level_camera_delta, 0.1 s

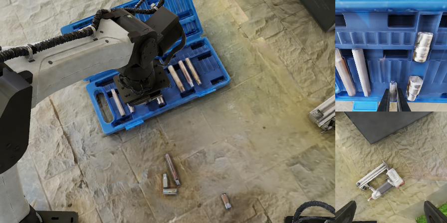R 485 394 268, 3 87 48, 100 -1 -5, 94. L -75 674 286, 0 100 -1, 91 1 40, 11. Camera 716, -4 94 35, 100 4 0

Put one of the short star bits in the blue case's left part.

R500500500 L501503501500500500512
